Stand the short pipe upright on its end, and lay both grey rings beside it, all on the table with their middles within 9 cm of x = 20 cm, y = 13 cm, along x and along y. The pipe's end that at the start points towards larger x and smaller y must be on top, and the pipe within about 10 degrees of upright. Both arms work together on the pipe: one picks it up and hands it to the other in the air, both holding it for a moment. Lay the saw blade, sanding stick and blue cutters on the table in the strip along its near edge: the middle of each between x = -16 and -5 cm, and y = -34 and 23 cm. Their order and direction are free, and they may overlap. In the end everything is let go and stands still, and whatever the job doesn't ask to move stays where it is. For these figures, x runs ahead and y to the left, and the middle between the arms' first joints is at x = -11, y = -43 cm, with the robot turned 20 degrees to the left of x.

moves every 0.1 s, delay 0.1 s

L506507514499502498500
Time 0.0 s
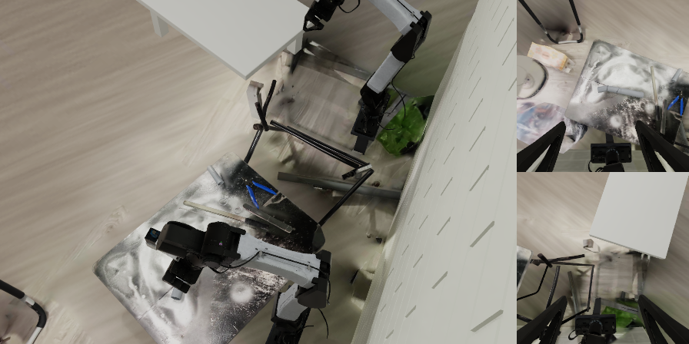C560 R542804567459589521542498591095 L456806364459590516542503591094

L513515527498503497500
L522527546496506494493
L528533555495505493493
L530533559494503493491
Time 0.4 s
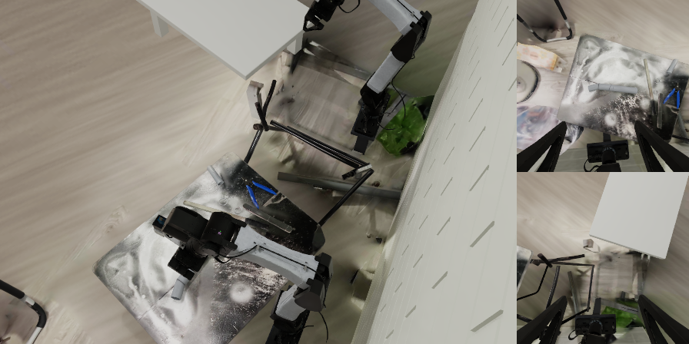C560 R542804567459589521542498591095 L462814378468593517553503585088

L529534560494501493495
L526538560493500493493
L525541561493500492495
L526540561493500493493
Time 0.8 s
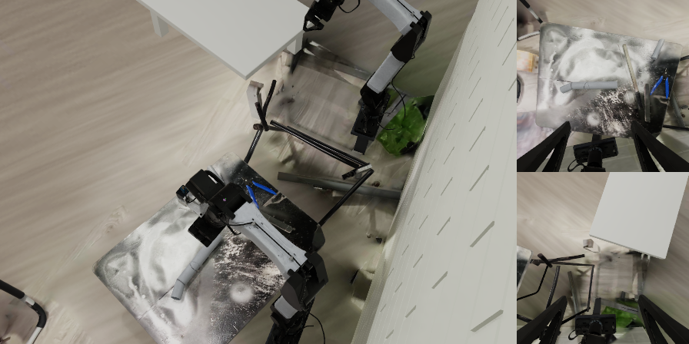C560 R542804567459589521542498591095 L472823398476596514561504579081

L526539562493500493495
L527536563494501493493
L526532566495502494495
L527532566495503494492
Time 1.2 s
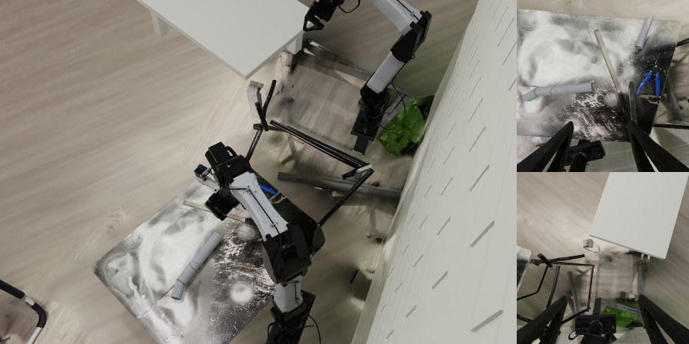C560 R542804567459589521542498591095 L483840423487599506568504573071

L530533566495504492495
L532535565494504491493
L534536563493505490495
L530538548492504491495
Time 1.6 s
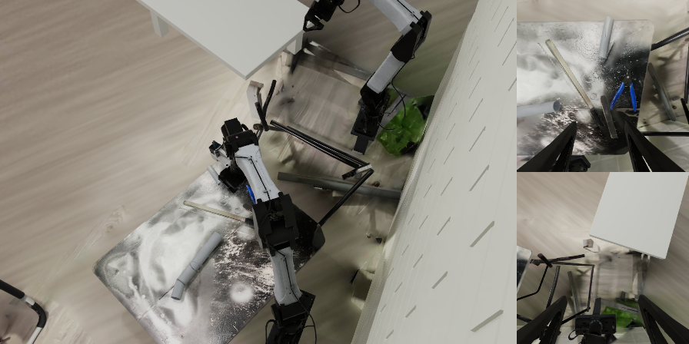C560 R542804567459589521542498591095 L491851448493600504574502567063

L526541532492503492500
L517537508492500493500
L510531497493499495500
L504517494496498497500
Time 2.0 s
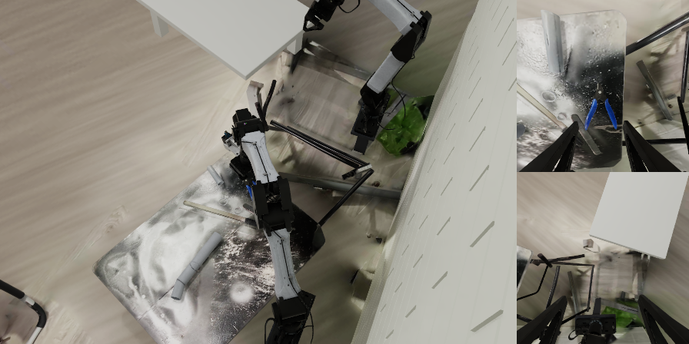C560 R542804567459589521542498591095 L497863458499600500577500564061

L502511494497498498500
L502507494497498499500
L502505493497499499500
L502505492496499498500
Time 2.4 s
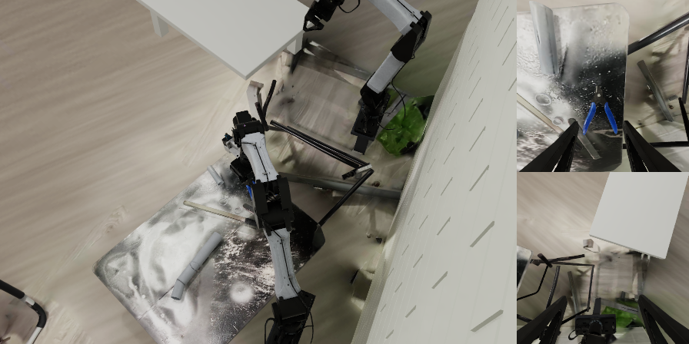C560 R542804567459589521542498591095 L497865459499600501577500564061

L502504492496499498500
L502503492496499498500
L502503492496499499500
L502503492496499499500
L502503492496499498500
L502503492496499498500
L502503492496499498500
L502503492496499498500
L502511493496499499500
L502519493496499499500
L502527493496499498500
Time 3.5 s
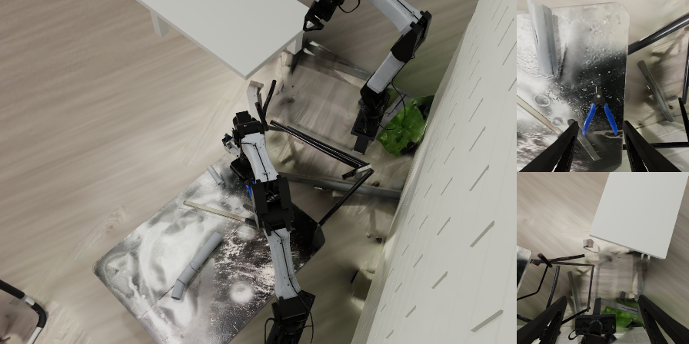C560 R542804567459589521542498591095 L497867459499600501577500564061

L502531494496499498500
L502530496497499499500
L501529497497499499500
L501527496497499499500
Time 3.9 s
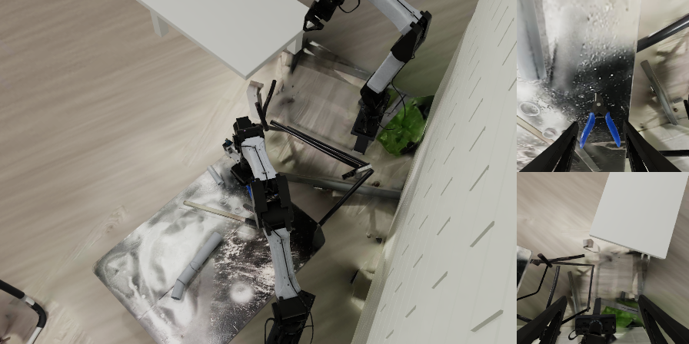C560 R542804567459589521542498591095 L497874458500600500577500564061

L501525496497499499500
L502522494496499498500
L502520494496499498500
L503516493496499498460
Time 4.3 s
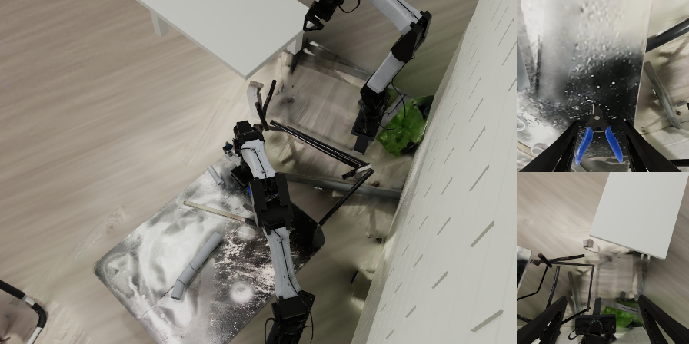C560 R542804567459589521542498591095 L497878459499600501577500564061

L502515492496499498460
L504515491495499498460
L504515492495499497466
L505515492495499497466
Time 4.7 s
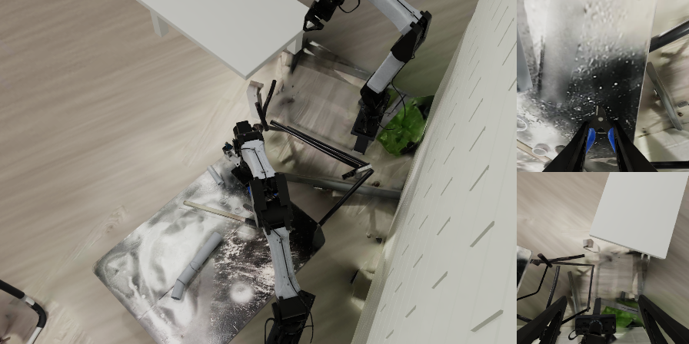C560 R542804567459589521542498591095 L497878459499600500577501564034

L504515492495499497466
L505503492495499497490
L504491492496499497490
L504475493496499497490
L504460493496499498490
L504456492496499498490
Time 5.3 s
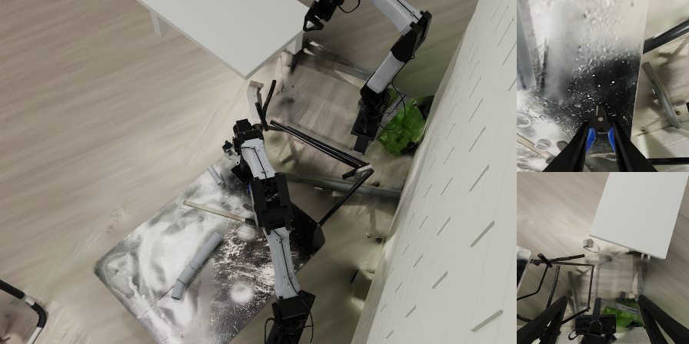C560 R542804567459589521542498591095 L497872460499600502577500564034

L504459488495499498490
L505475483493499498490
L505486482492499497490
L505495483493499497490
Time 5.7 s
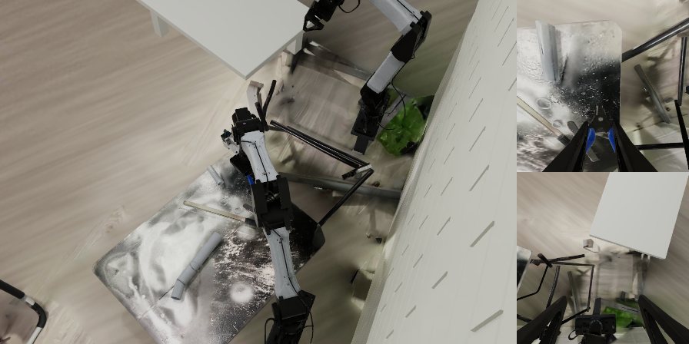C560 R542804567459589521542498591095 L496863461499600502577499564034

L504496486494499498490
L504497490495499498490
L503497490496499498490
L503497491496499498490
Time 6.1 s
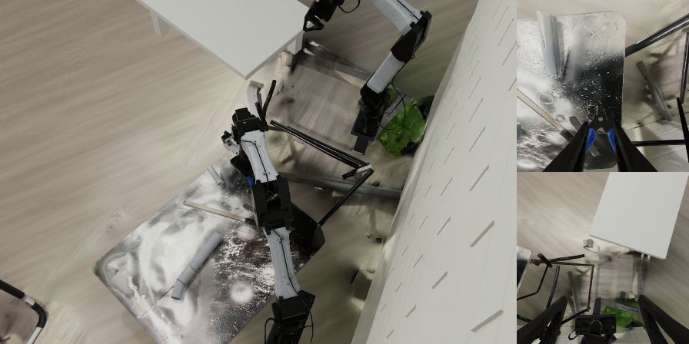C560 R542804567459589521542498591095 L497863459499600500577500564034

L503498491496499498490
L503498492496499499490
L503498492496499499490
L503498492496499498490
L502498492496499498490
L503498492496499498490
L503499492496499498490
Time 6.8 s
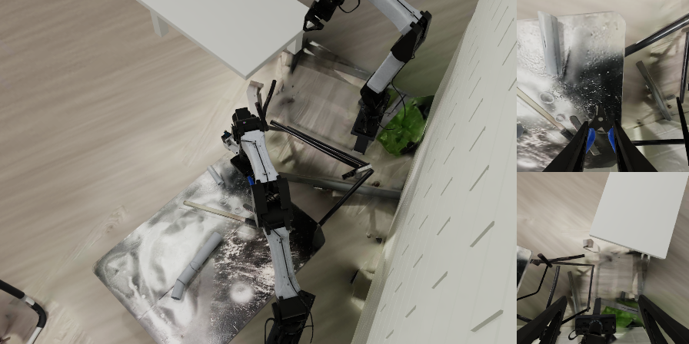C560 R542804567459589521542498591095 L497862459499600500577500564034

L503500491496499498490
L503500491496499498490
L513500482496509499490
L523500472496518499490
L537498457497534499490
L548487455501546499490
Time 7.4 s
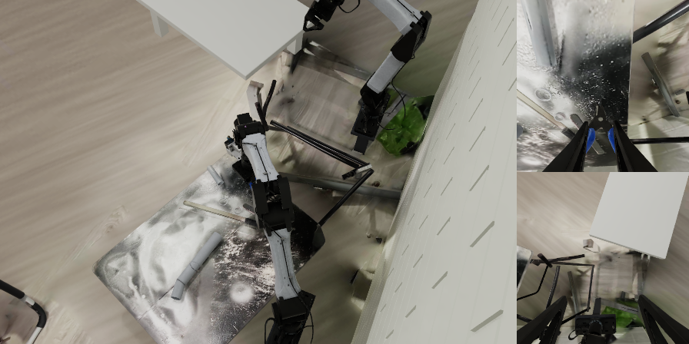C560 R542804567459589521542498591095 L502867451501600493584503554034

L554480455505555499490
L554482456506559499490
L554488453504561499490
L553493451503561499490
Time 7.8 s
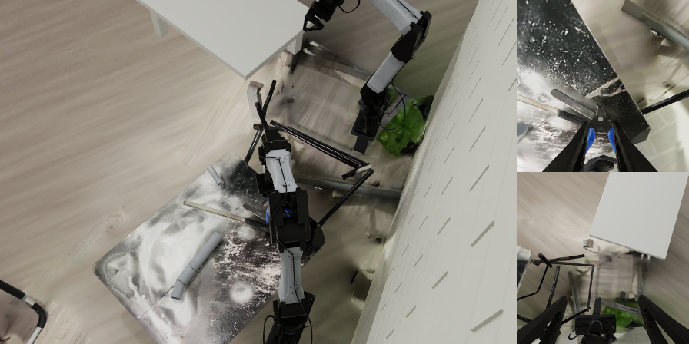C560 R542804567459589521542498591095 L521863434499600495600501502034

L552497450502561499490
L551499450502561499490
L539512461501549499490
L528524472501537499490
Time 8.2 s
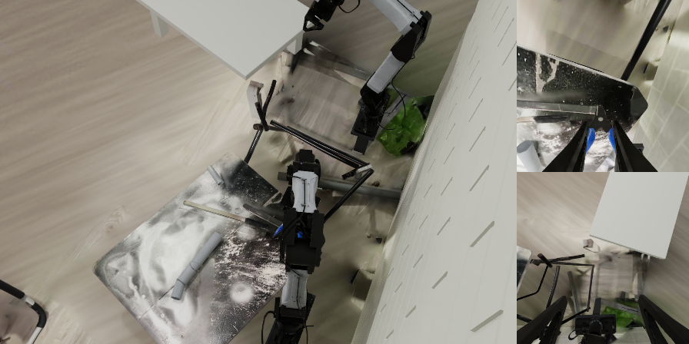C560 R542804567459589521542498591095 L539865417497600498583501444034

L513527486500521499490
L505523495501511499490
L502516502502506499490
L502515501500503499490
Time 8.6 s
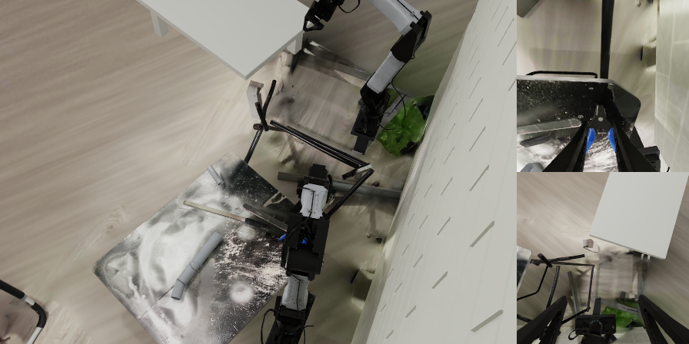C560 R542804567459589521542498591095 L542872413497600499573501432034

L500515497
L500513495497501500490
L500511493497501500490
L500510493497501500490
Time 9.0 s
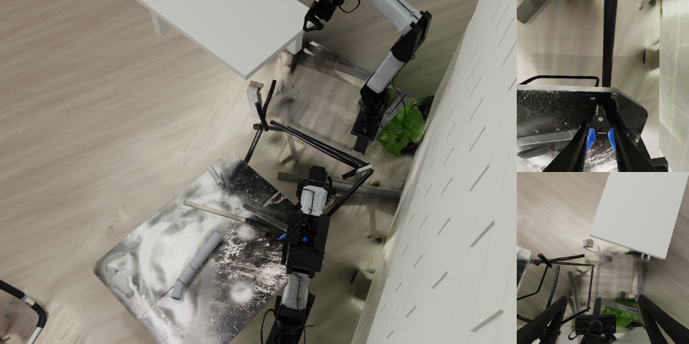C560 R542804567459589521542498591095 L542875415498600502572503431034

L499508492497501500520
L499506492496501500520
L499504492496501501518
L499503492496501501500
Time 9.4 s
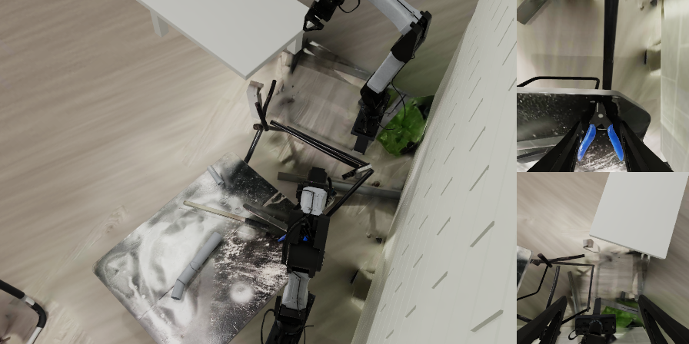C560 R542804567459589521542498591095 L542877415498600502572503431053

L499488492496501501500
L499473492496501501500
L489455494496488500500
L479442497497475500500
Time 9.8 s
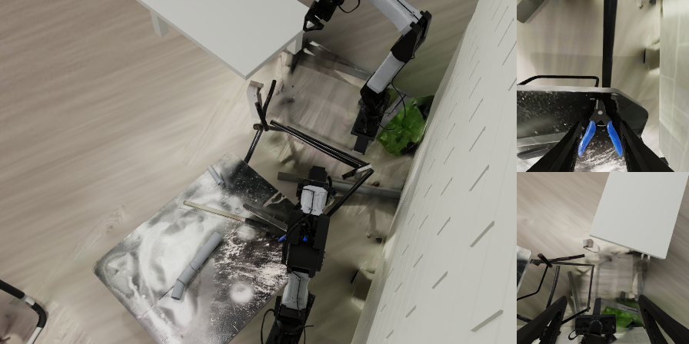C560 R542804567459589521542498591095 L542874415498600501572502431053

L467452496497459500500
L459469493495447499500
L456486489493441499495
L457492491493438498495
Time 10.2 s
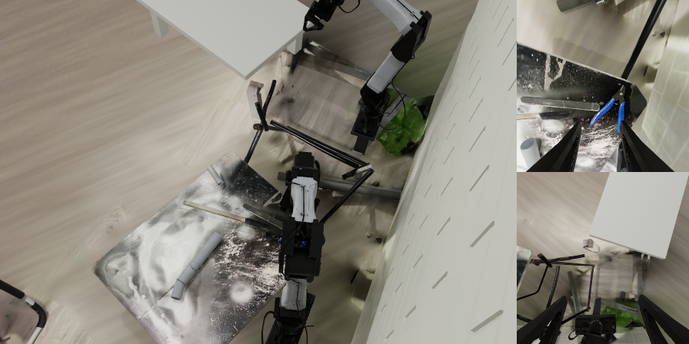C560 R542804567459589521542498591095 L533861419498600503593503463052

L459492496495437498494
L460493500496436498500
L461496500495436498495
L461497500495435498500
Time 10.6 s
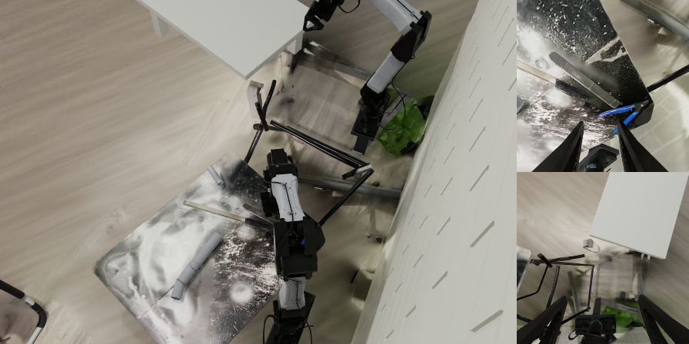C560 R542804567459589521542498591095 L516858422499600502595501531045

L461498500496435497500
L461498500496435497500
L467507498496443497500
L475515498496451497500
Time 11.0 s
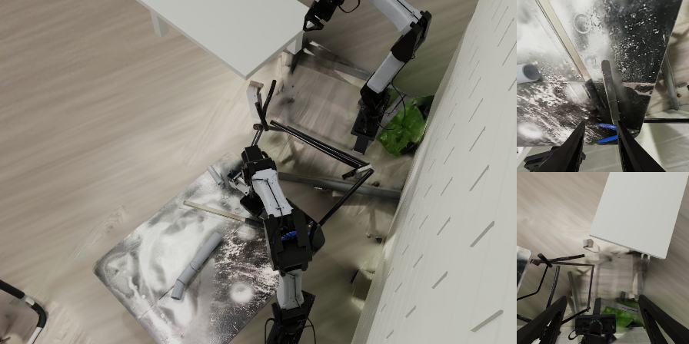C560 R542804567459589521542498591095 L501858426500600502559499581043

L488522495496468497500
L495524496497481498500
L500519494497490498500
L501512494496494498500
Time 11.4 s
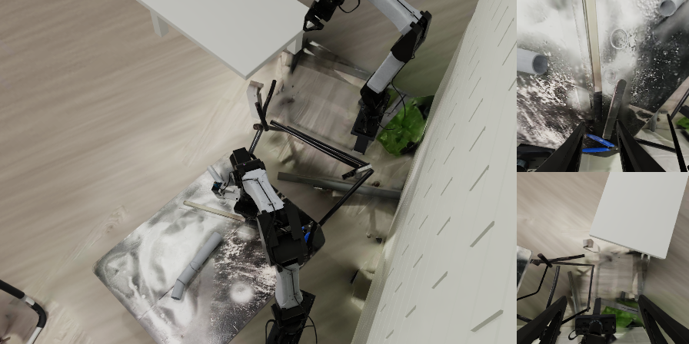C560 R542804567459589521542498591095 L497864426501600501538499593043

L501507494497496498500
L501504494496497498500
L502504493496497498500
L502504492496498498500
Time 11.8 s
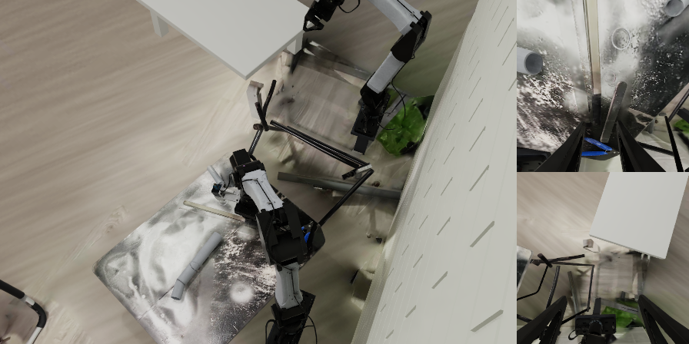C560 R542804567459589521542498591095 L497865427501600502536498593043

L502503492496498498500
L502504492496498498500
L502503492496498498500
L502503492496498498500
L502503492496498498500
L502503491496498498500
L502503492496498498500
L500512492496499498491
L498520493496499499491
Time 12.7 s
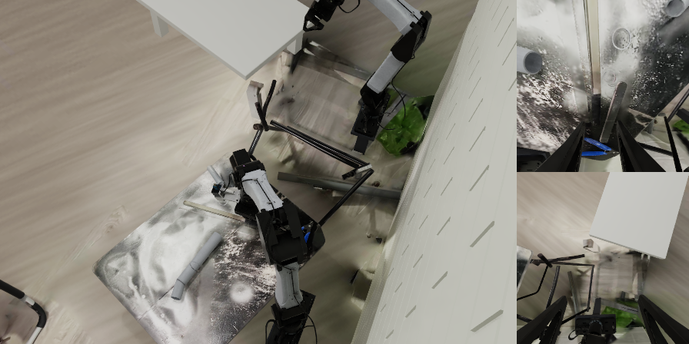C560 R542804567459589521542498591095 L497865427501600502535498594041

L497528493496499499495
L496531494496499499500
L496528496
L496524497
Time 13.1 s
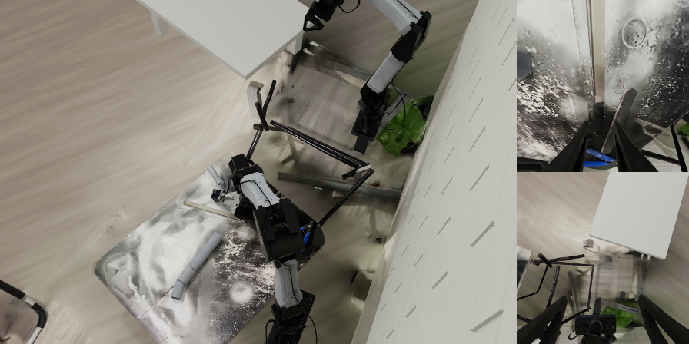C560 R542804567459589521542498591095 L496872426502600499534500594035

L497521497
L498519497
L498517496
L499515495
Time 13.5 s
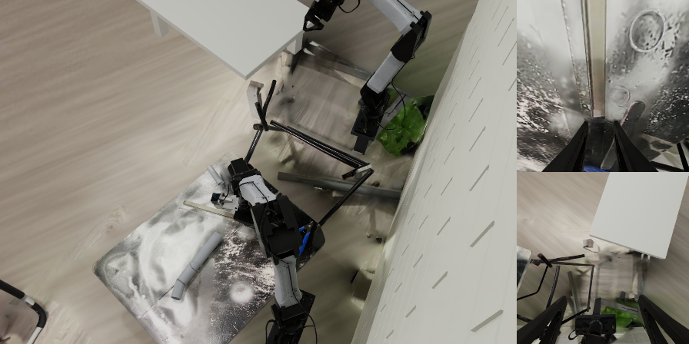C560 R542804567459589521542498591095 L495878426502600500534499594035

L499514494498501499465
L500514493497501499465
L501513497499501499483
L502513496498501499483
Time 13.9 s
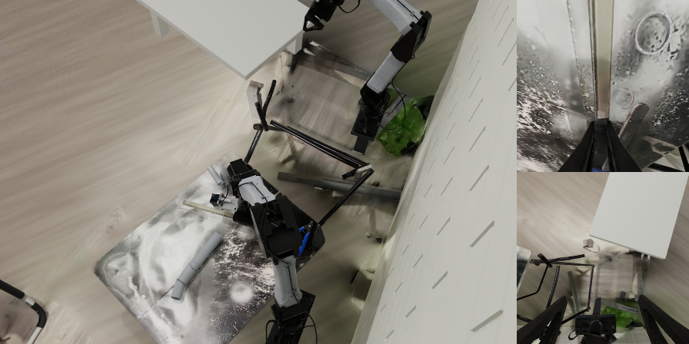C560 R542804567459589521542498591095 L495878425501600499533500594017

L502513496498501499483
L502500496
L502486496
L502467496
L501448497
L501441497
L503442492
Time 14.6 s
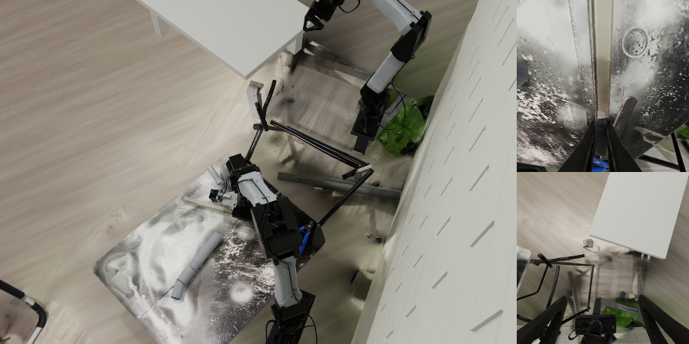C560 R542804567459589521542498591095 L494871428501600500533499594017

L505462487496501498490
L506480484495501498490
L506491484495501498490
L504493488496501498490
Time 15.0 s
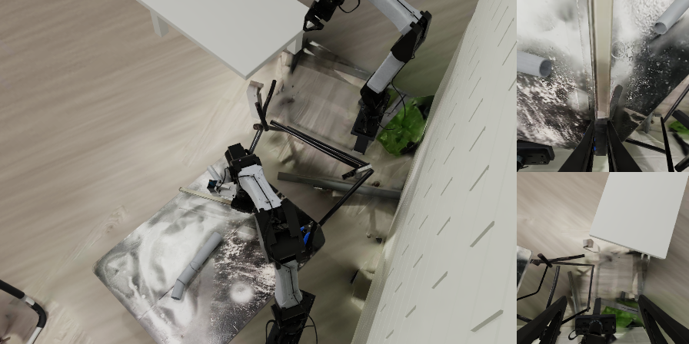C560 R542804567459589521542498591095 L494860428501600501533499594017

L503493490498501499490
L503493491
L503493492
L503493492
